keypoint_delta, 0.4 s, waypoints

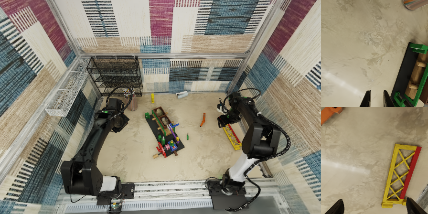R 422 766 467, 4 100 6, 95 -5 32, 78. L -225 701 426, 3 92 39, 68 -30 66, 16. Camera 889, 0 78 63, 100 0 0

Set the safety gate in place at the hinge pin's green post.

R553539488489497490502504480 L500500500497501497503498503
